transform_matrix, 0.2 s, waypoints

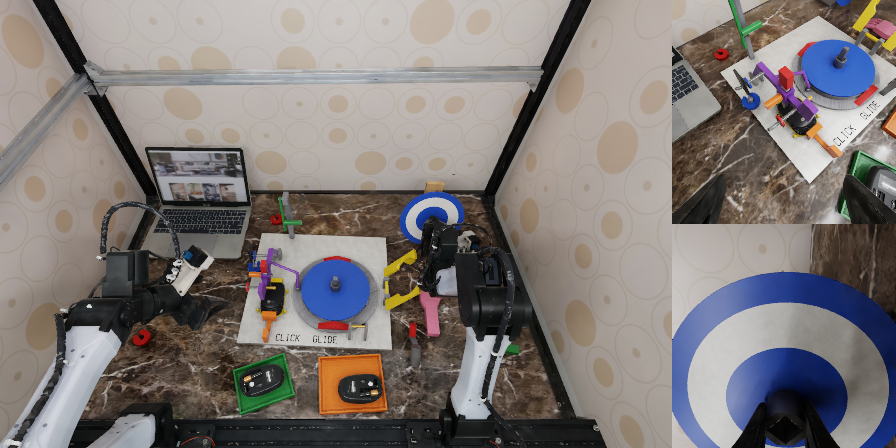R 520 -333 105, 96 -13 -24, -24 0 -97, 27. L 257 221 190, 54 -51 -67, -69 -73 0, 90. Camera -135 -54 879, 65 0 -76, -1 -100 0
right matrix: -0.129 -0.240 0.962 0.520 -0.991 0.000 -0.133 -0.333 0.032 -0.971 -0.237 0.105; gripper: 0.027
left matrix: 0.487 -0.686 0.541 0.257 -0.460 -0.728 -0.508 0.221 0.742 -0.002 -0.670 0.190; gripper: 0.090

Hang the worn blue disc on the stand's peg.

right matrix: -0.173 -0.147 0.974 0.526 -0.985 0.009 -0.174 -0.341 0.017 -0.989 -0.147 0.135; gripper: 0.000
left matrix: 0.487 -0.686 0.541 0.257 -0.461 -0.728 -0.508 0.221 0.742 -0.002 -0.670 0.190
